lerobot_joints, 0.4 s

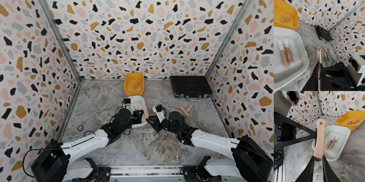R joints 42 75 30 22 -14 12, 258 -17 159, 51 79 -35, 74 -61 -29, 21. L joints -45 72 37 14 -3 -48, 284 28 198, 69 -63 -34, -28 -67 68, 6. Camera -126 67 871, 65 -1 -76, -1 -100 1
{"right_j1.pos": 42.0, "right_j2.pos": 74.7, "right_j3.pos": 30.4, "right_j4.pos": 22.1, "right_j5.pos": -14.4, "right_j6.pos": 12.5, "right_grip.pos": 23, "left_j1.pos": -44.8, "left_j2.pos": 71.9, "left_j3.pos": 37.3, "left_j4.pos": 13.8, "left_j5.pos": -2.6, "left_j6.pos": -47.7, "left_grip.pos": 7}

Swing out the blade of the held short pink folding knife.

{"right_j1.pos": 42.0, "right_j2.pos": 74.7, "right_j3.pos": 30.5, "right_j4.pos": 22.1, "right_j5.pos": -14.4, "right_j6.pos": 12.5, "right_grip.pos": 0, "left_j1.pos": -44.7, "left_j2.pos": 72.7, "left_j3.pos": 37.5, "left_j4.pos": 14.3, "left_j5.pos": -2.5, "left_j6.pos": -47.6, "left_grip.pos": 3}
